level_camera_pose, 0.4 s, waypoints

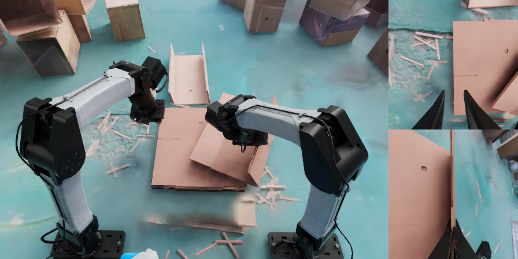R 222 634 423, 65 69 33, 76 -55 -35, 5. L -141 625 482, 5 98 17, 100 -4 -3, 36. Camera 755, 0 81 58, 100 0 0
R555659356565569533576445465005 L465656370505598517600496497036

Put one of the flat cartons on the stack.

R541659356559570540581446476000 L465656370504598517600496497036
